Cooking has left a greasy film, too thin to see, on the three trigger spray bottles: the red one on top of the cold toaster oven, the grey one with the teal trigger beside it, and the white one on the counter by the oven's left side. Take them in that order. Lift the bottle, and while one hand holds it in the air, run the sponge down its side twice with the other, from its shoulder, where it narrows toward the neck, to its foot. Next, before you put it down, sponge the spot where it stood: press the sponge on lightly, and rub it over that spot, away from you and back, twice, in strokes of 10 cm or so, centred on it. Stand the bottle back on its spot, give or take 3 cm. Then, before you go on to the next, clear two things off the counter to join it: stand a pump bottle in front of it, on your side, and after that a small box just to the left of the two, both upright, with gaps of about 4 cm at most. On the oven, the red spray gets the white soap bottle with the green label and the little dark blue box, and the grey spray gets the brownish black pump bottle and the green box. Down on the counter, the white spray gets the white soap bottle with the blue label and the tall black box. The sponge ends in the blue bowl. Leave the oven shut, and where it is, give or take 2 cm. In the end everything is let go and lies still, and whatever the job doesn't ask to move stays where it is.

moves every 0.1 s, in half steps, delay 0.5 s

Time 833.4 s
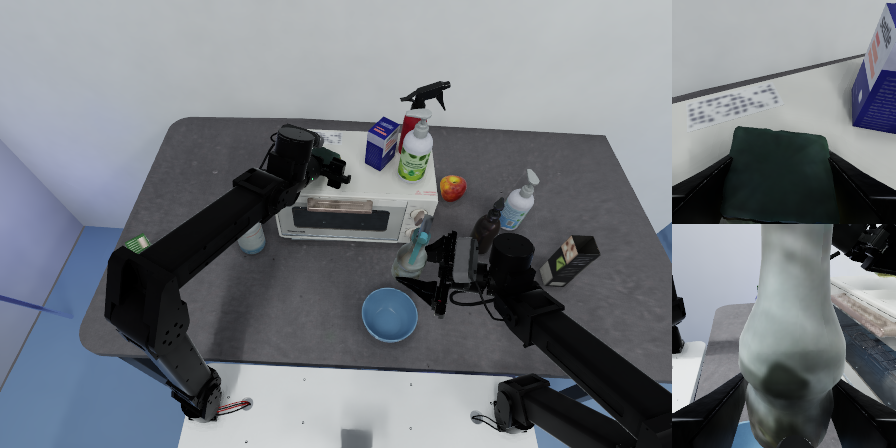C556 R527665338405516528529499596054 L490652397537547580591502458058

L444502459501484498490
L435502455501482498490
L458502473500486500490
R495496506500504500490 L459506471500486500490
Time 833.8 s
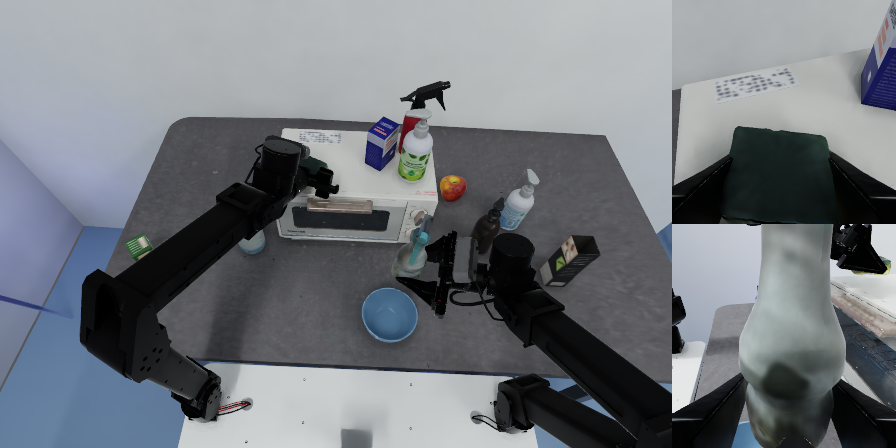C556 R527665338405516528529499596054 L481651391531546583593502464058

R490492515500508500490 L446510460500484500490
R489488522501512498490 L435506455500482500490
R495488520503510499490 L456506472500486500490
R489484528502514501490 L457512470498486499490
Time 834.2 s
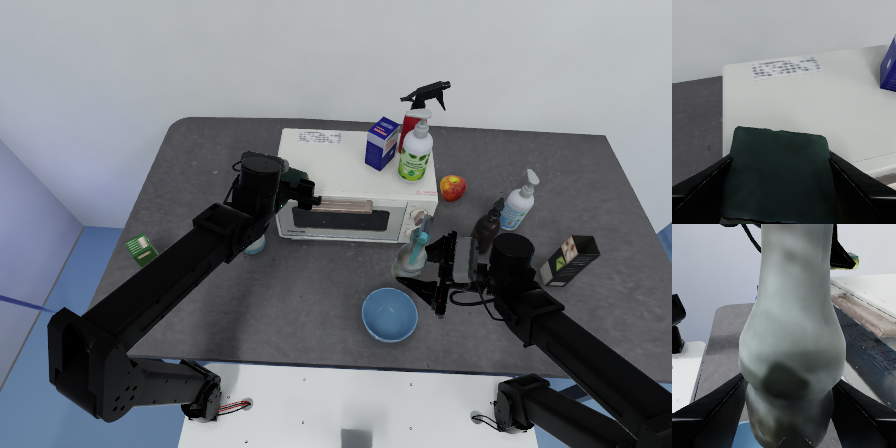C556 R527665338405516528529499596054 L471651382524545586596501473058

R482478538500518500490 L445516462498484499490
R477470547500524500490 L433514456500480500490
R488478534502518501490 L456512472500486500490
R486480538502520501490 L456514472500486500490
